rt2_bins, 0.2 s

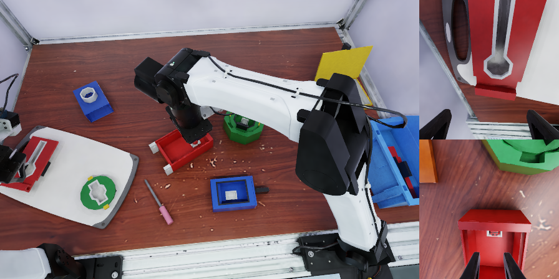R 308 23 74, 15 -7 -99, -87 -49 -10, 25. L 227 462 96, -5 17 -98, -26 -95 -15, 89. Camera 10 11 617, 44 -5 -90, -9 -100 0

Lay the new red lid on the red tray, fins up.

0 128 128 128 128 128 128 189 129 128 129 129 128 128 19
